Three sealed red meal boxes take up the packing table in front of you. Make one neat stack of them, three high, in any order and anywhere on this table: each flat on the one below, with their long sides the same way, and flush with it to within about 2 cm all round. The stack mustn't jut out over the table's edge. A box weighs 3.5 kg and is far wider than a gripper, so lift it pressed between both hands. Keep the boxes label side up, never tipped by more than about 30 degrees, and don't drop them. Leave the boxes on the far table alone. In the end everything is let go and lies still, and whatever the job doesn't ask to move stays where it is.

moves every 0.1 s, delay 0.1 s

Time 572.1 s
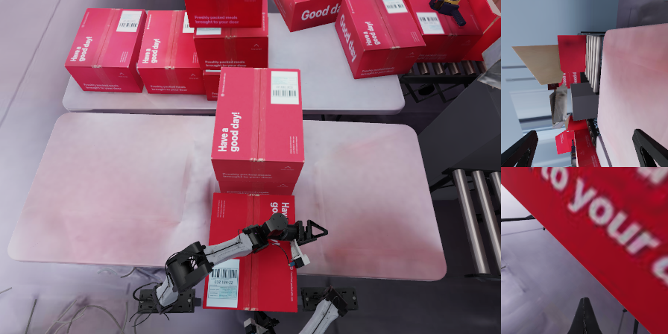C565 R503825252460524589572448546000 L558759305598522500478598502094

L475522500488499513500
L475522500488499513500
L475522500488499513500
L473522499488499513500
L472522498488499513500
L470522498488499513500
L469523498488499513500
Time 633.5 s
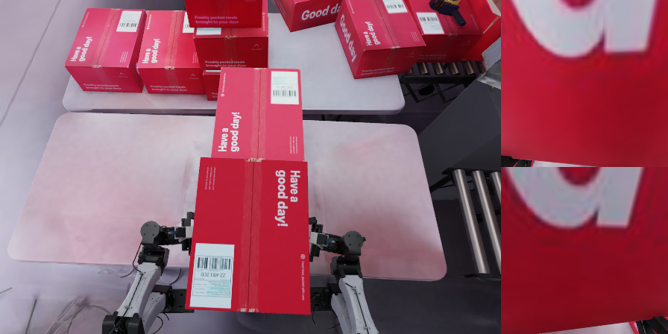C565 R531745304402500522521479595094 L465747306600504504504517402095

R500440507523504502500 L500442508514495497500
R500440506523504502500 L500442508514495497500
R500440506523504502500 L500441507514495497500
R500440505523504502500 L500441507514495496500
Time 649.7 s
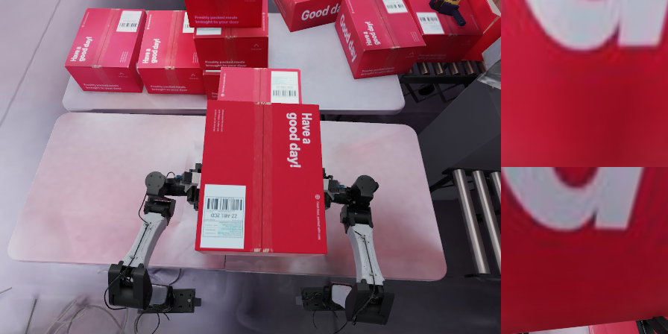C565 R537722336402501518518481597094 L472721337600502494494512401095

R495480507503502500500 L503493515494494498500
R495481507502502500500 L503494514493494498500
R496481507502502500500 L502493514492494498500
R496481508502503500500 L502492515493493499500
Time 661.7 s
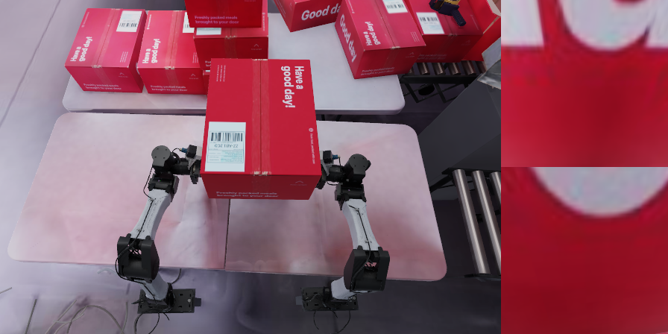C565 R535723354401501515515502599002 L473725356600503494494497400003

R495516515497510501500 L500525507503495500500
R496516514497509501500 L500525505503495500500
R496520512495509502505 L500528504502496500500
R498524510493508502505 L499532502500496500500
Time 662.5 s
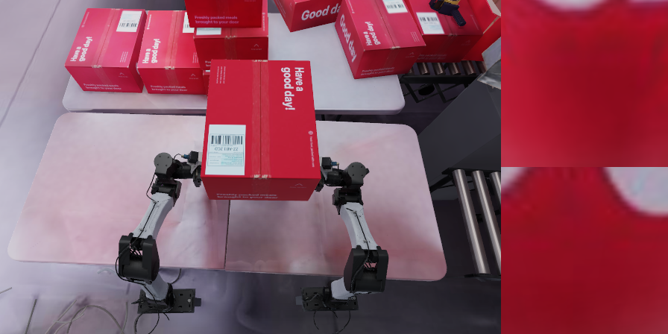C565 R534725353402499518518491598002 L474728355600502498497504400003

R505536512485508501500 L492536501495497501500
R506538513483509502500 L491536502495496501500
R507540513483509502500 L491537501495496501500
R508540513482509502500 L491537501495496501500
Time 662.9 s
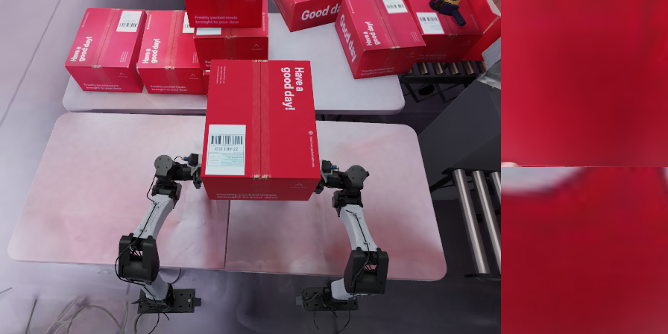C565 R534726351401499517517488598002 L474730355600502498498505400003

R509539514481510502500 L491536501495496501500
R509539514480510502500 L491536500495496501500
R508537515480510502500 L492533501495497501500
R508535517480510502500 L492531502495497501500
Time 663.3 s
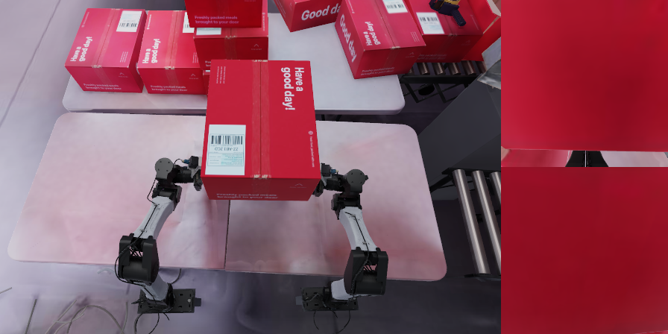C565 R534728349401499517517486598002 L474732354600502499499504400003

R508534518480510502500 L492530503495497501500
R508534518480510502500 L492530503494497501500
R508534518480510502500 L492531503494497501500
R507530517481509502500 L492531503493497501500
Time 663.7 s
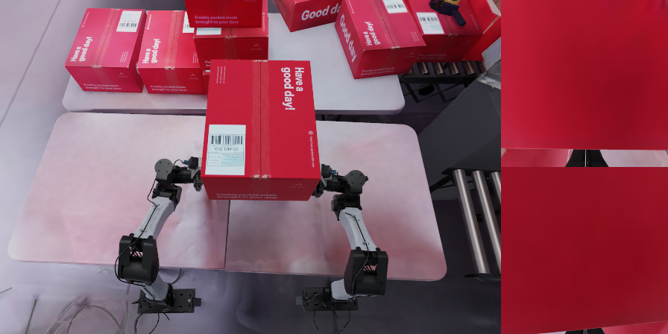C565 R535729349402499517517488598002 L473732354600502500499506400003

R505527517483509502500 L492531503493497501500
R505527517483509502500 L492531503493497501500
R505527517483509502500 L492531502493497501500
R505526517484509502500 L492532502493497501500
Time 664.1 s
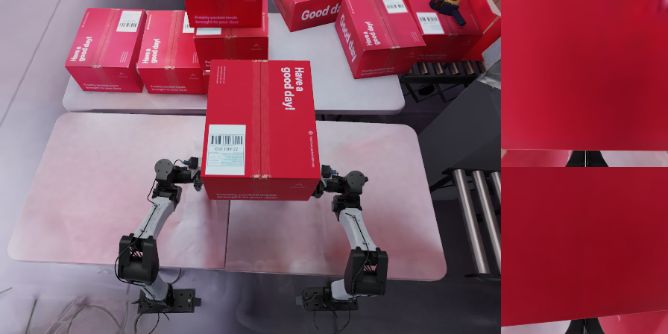C565 R535730349402499518518490598002 L473732354600502500500507400003

R505525517484509502500 L492532502493497501500
R505525517484508501500 L492531503493498501500
R505525517484508501500 L492530503493498501500
R505525517485508501500 L492531503493498502500
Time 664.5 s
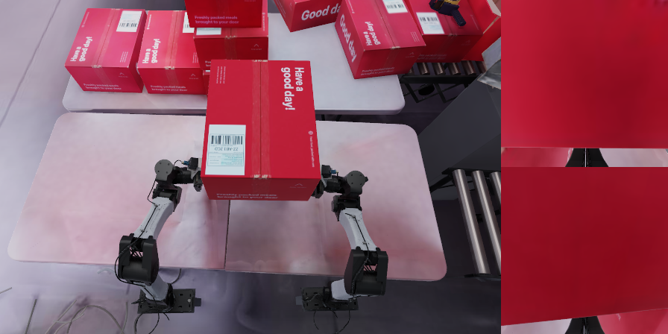C565 R535730349402499518518491598002 L473732353600502500500507400003

R505523517486508501500 L492531503492498502500
R505522517487508501500 L492531503492498502500
R505522517487508502500 L492529503493498501500
R505522517487508502500 L492528503494498501500
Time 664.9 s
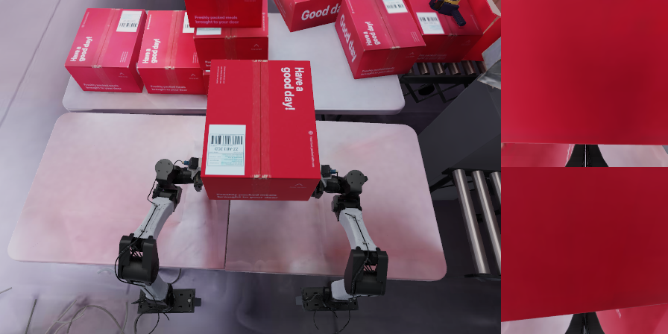C565 R535731349402499518518492598002 L473733354600502500500506400003

R505522517487508501500 L492528502494498501500
R505524517485508501500 L492528503494498501500
R505525517485508501500 L492529503493498501500
R505524517486508501500 L492529503493498501500
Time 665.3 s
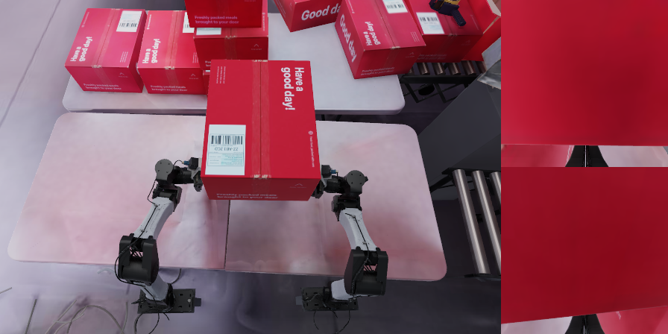C565 R535731349402499518518492598002 L473733353600502500500506400003

R505523517486508501500 L492529503493498501500
R505522517486508502500 L492529503494498501500
R505522517486508502500 L492529503494498501500
R520522514487513502500 L478529499493491501500
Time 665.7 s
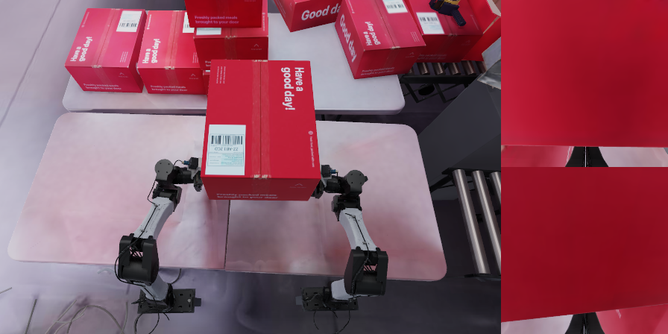C565 R535731349402499518518492598002 L473733353600502500500506400003

R534524511486518502500 L465529494493485501500
R536524510486519502500 L463529494493485501500
R538519505487521503500 L460526493494482501500
R538518503487523503500 L460529493493480501500
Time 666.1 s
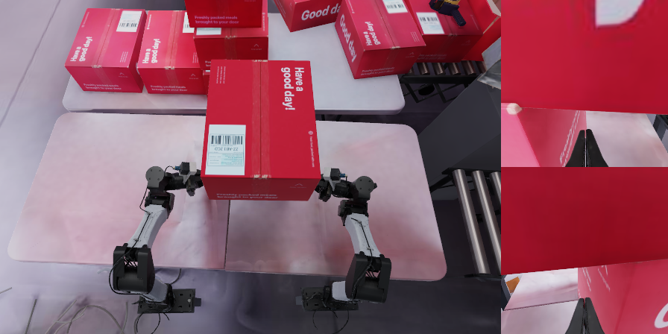C565 R543731348404499527527492596002 L466731350599501510510507401003

R530521505486519504500 L467535495491483501500
R527510505486523504500 L471525499491481501500
R524504505486525504500 L476517501491480501500
R522497500485529505500 L477513498489476501500
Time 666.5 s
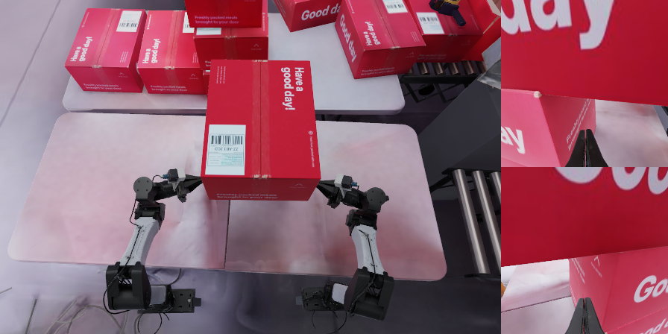C565 R551728344409498541541491591002 L458728346597500525525508404003

R522494499485532505500 L478509497489474502500
R518498499483533507500 L482511493488473502500
R516503501481534508500 L486517491485472502500
R517509499480534509500 L488525487483473502500
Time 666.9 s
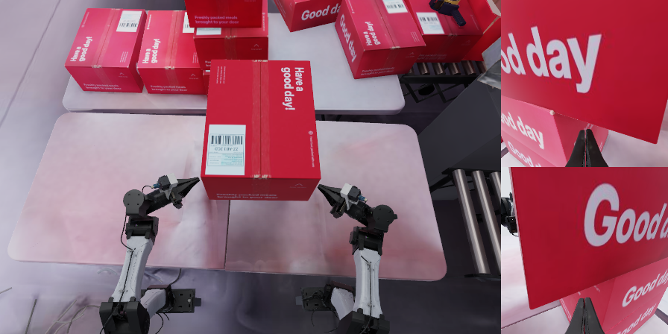C565 R552713335420494559559486579002 L454715338589498546546512412003

R518514497479533509500 L490531485482475502500
R520523505479528508500 L488542496482479503500
R519526503479526507500 L488548498481481503500
R517525498481525507500 L490550498480482504500
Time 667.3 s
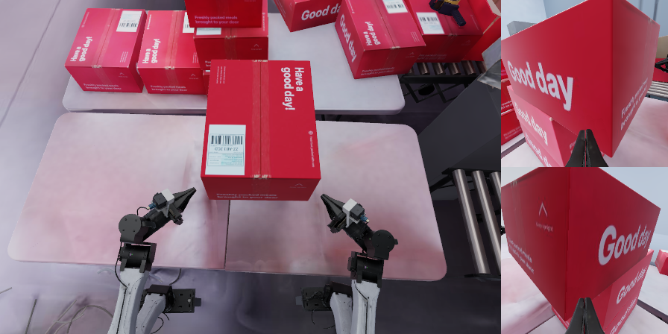C565 R552705324434490575575489565002 L454705326579495562562510422003

R516526501482522506500 L492551500481485505500
R510522497483519503500 L498543495484487506500
R504519494483516501500 L502540495484488506500
R497522499482513499496 L511534496485491507496
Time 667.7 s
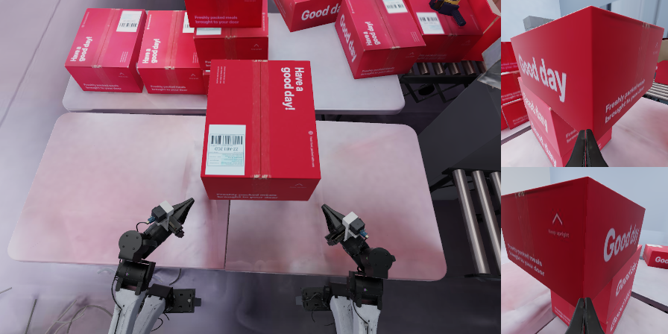C565 R550702316443490581582493557002 L455705316572497569569505428003

R495523504483512497500 L515529501485492508500
R495524518483513495500 L519529514485491508500
R495526528484514493500 L520533524485490509500
R498527533485515493500 L518539532485490510500
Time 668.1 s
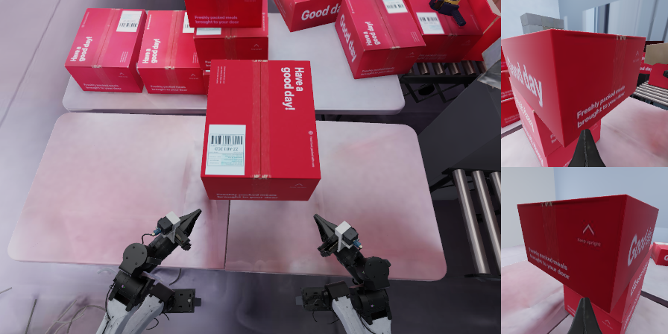C565 R543699308440492580580495560000 L462700308573498568568502427000

R498530537486515492500 L515542536486489511500
R498529534487514493500 L512540533488490510500
R497526531489513493500 L511536528491492510500
R497524528490512494500 L510534524492493509500
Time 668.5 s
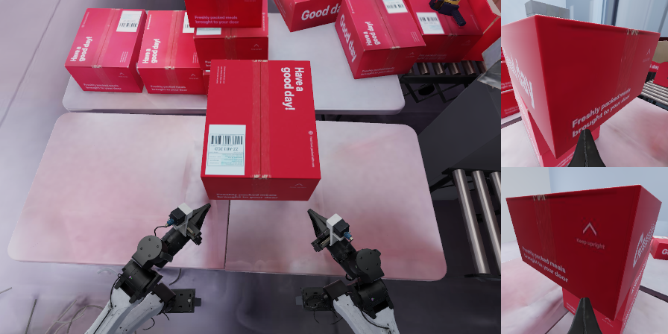C565 R539699313443498582582496557000 L468701313569504572572497431000

R498524526491511494500 L510534523493494510500
R498523525491510494500 L510533522493495510500
R498522523492510494500 L510532521494496509500
R496521522492509494500 L510532521494496509500
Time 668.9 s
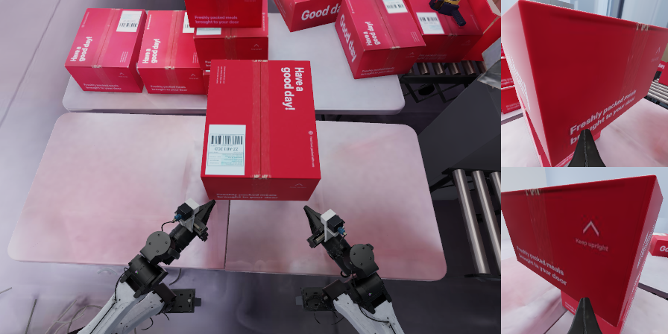C565 R537700315444501583583495556000 L471701315567507574575496433000

R497522522492509495500 L510533520494496509500
R500521521493509495500 L509532518495497509500
R502521520493508495500 L506531517495497509500
R503520518494508496500 L505531516496498509500
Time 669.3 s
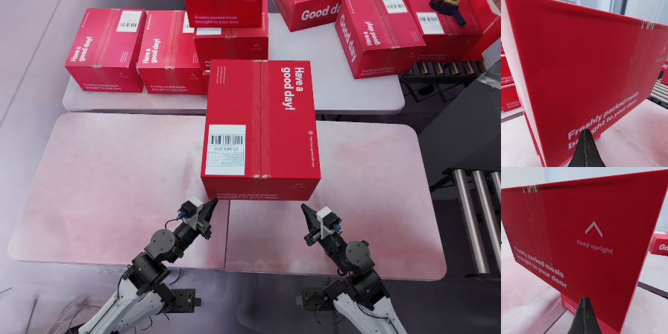C565 R536700317445502584583495555000 L472701317565508575576495435000

R502520517494507496500 L505531515496498509500
R502520517493507496500 L506532515496498509500
R502520517493507496500 L506532515496498509500
R502520517493507496500 L506532515496499509500
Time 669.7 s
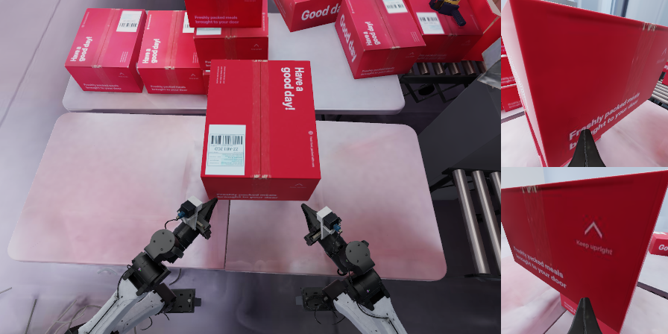C565 R536700317445502584584495555000 L472701317565508576576495435000

R502521517493507496500 L506532515495499509500
R502521517493507496500 L506532515495499509500
R502520516494507496500 L506532515495499509500
R503518513494506497500 L506532515496499510500
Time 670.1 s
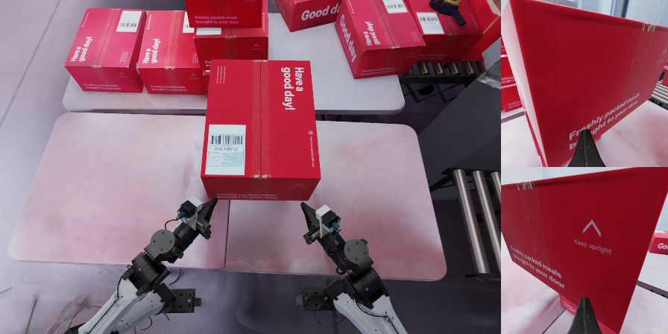C565 R535701318446504584584495554000 L472701317565508576576495435000

R503517512495506497500 L506533515496499510500
R503517512495506497500 L507533515496499510500
R503517512495506497500 L506533515495499510500
R502517511495505497500 L506533515495499509500
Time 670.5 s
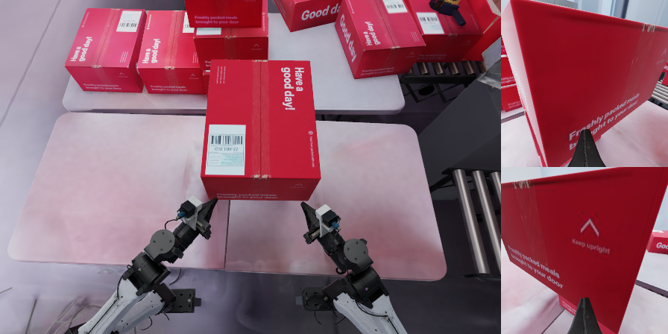C565 R536701318447504585585495553000 L472701317565508576576495435000

R502517511495505497500 L506533515495499510500
R502517511495505497500 L506533515495499510500
R502517511495505497500 L506533515495499510500
R502517511495505497500 L506534515495499510500
R502517511495505497500 L507534515495499510500
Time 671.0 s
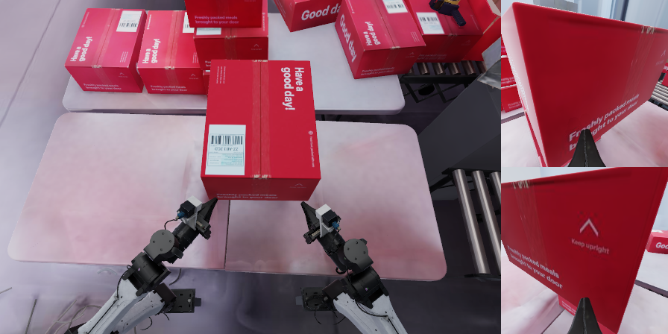C565 R536701318447504585585495553000 L472700317565507576576495435000

R501517510495504497500 L507535515495499510500
R500515508495503497500 L506535516495499510500
R500512505496502498500 L506535516495499510500
R501509502497501499500 L507535515495499510500
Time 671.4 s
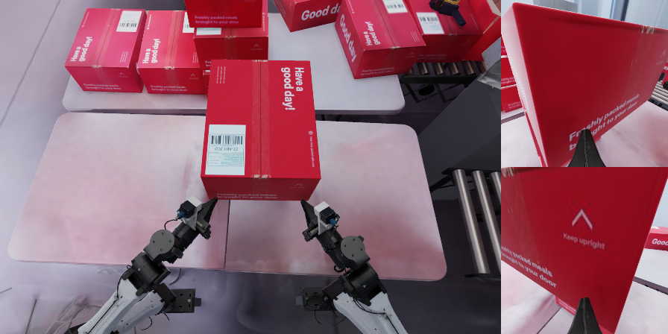C565 R536703321450507586586495550000 L472700317565507576576495435000

R501507501 L507535515495499510500
R500507501 L507535515495499510500
R499507506 L507535522495499510500
R498506512 L508535529495499510500
R498506517 L509535534495499510500
R497504518499500500500 L507532535496499509500
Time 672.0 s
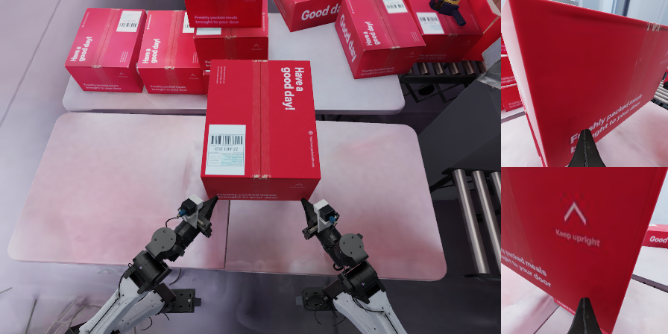C565 R537705323452509587587495548000 L472701319564509577577495436000

R499499514501500501500 L504530530497498509500
R500496510502501501500 L501528526498497508500
R502497512502503501500 L499528527498495508500
R504497514502505501500 L497529530498493508500
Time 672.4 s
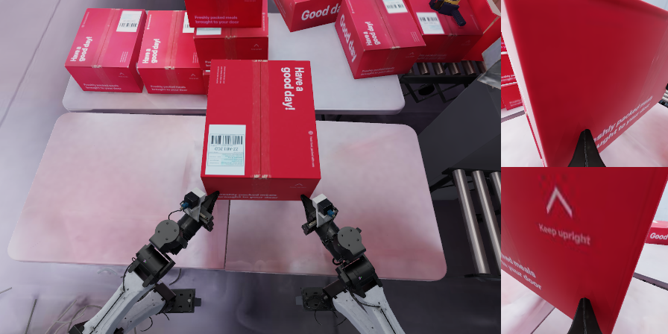C565 R537706326452511587587495549000 L473702322564510577577495437000

R505497517502506501500 L494529532498492509500
R507498519502508500500 L491528534498490509500
R506497523502508500500 L491527537498490508500
R505496527502508500500 L491526541499490508500
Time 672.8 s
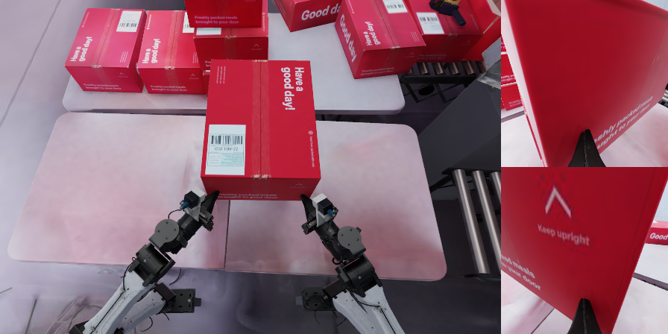C565 R537706326452511587587495548000 L473702323564510576577495436000

R505496530502507500500 L492526544499490508500
R505496532502507500500 L493525546499490508500
R505496531502507501500 L493526545499491508500
R504496530502506501500 L493525544499492508500
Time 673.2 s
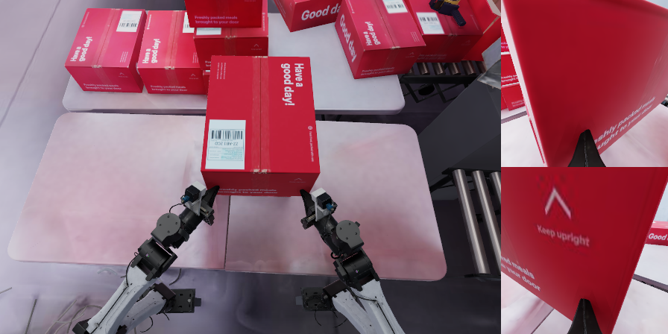C565 R537706331453511588588495547000 L473702327562511578578495438000

R504496529502506501500 L494526543499493508500
R504496529502505501500 L494526543499493508500
R504496529502505500500 L494527544499493508500
R503496529502505500500 L494529544499494507500
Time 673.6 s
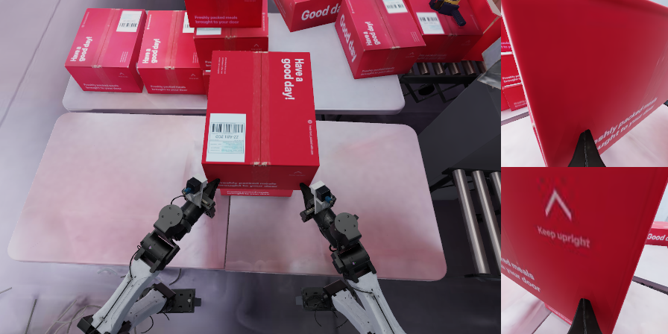C565 R537706336454511588589495546000 L473702333561512578579495439000

R503497529502505500500 L494530545499494507500
R503497528502504501500 L494530544499494507500
R504497528502504501500 L494531544498494508500
R504498528502504500500 L493531544498494508500
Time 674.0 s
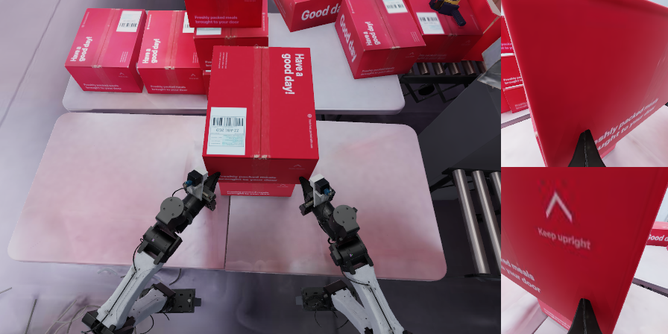C565 R537705341455511589589495546000 L473702338560511579580495440000

R504498529502504500500 L492532544498495508500
R505499529502504500500 L492533545498495507500
R505499528502504500500 L491533544498495507500
R506500526502504500500 L491534542498494507500
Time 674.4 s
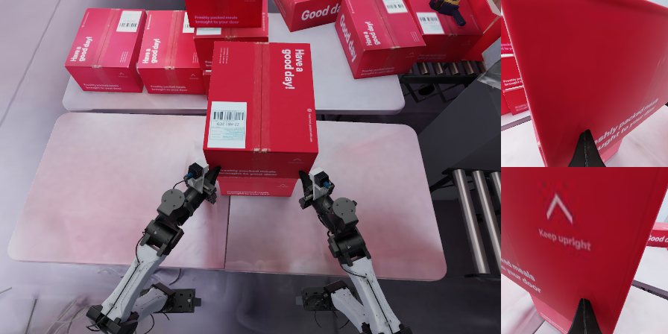C565 R537705345455511589589495546000 L473702343561511579579495440000

R506501524501504500500 L490534540498494508500
R506501523501504500500 L490535539498494508500
R507501523501505500500 L489535539498494508500
R507502524501505500500 L488536539498494508500
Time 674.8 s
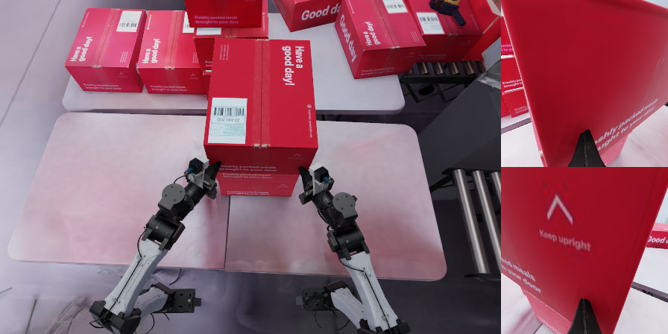C565 R537705349454510588589495546000 L473702346561511578579495439000

R507502522501505500500 L488536538497494508500
R507502520501505500500 L488536536497493507500
R507502518501505500500 L488536533497493507500
R507502516501505500500 L488536532497493507500
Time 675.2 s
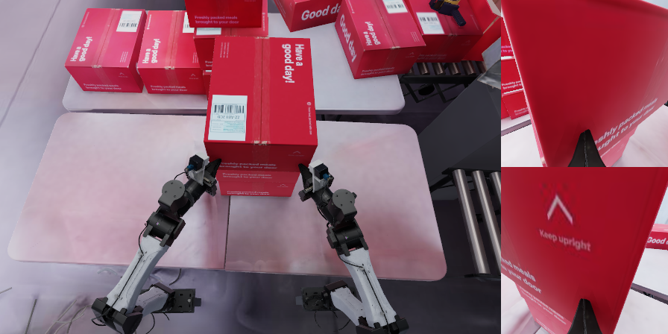C565 R537705351454510588588495546000 L473702348562510578579496438000

R507502515501505500500 L488536531497493507500
R507501515501505500500 L488536531497493507500
R507501515501505500500 L488535531497493507500
R507501515501505500500 L488536531497493507500
R508501515501505500500 L488536531497493507500
R507501519501505500500 L488535535497493507500
R507501522501505500500 L488535538497493507500
R506501525501506500500 L488535542497493507500
